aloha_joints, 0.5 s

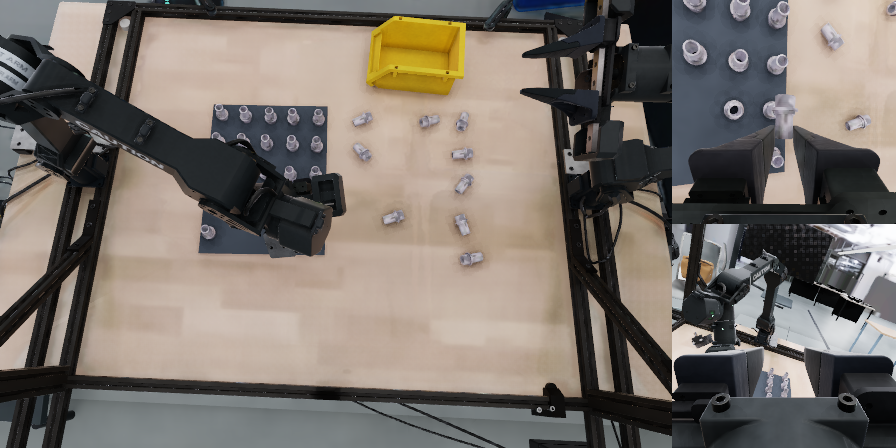R joints 0 27 43 -20 1 160, 6 -213 358, 2 100 -8, 94 1 35, 35. L joints -20 111 85 -54 -27 66, -63 58 100, 37 -30 -88, 5 -94 34, 15. Camera -296 -3 768, 28 0 -96, 4 -100 1
[-0.350, 1.931, 1.480, -0.944, -0.479, 1.145, 0.18, -0.002, 0.471, 0.755, -0.346, 0.011, 2.785, 0.43]

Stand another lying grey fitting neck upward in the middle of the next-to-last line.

[-0.311, 1.746, 1.221, -0.722, -0.366, 0.875, 0.00, -0.004, 0.489, 0.753, -0.345, 0.003, 2.788, 0.44]
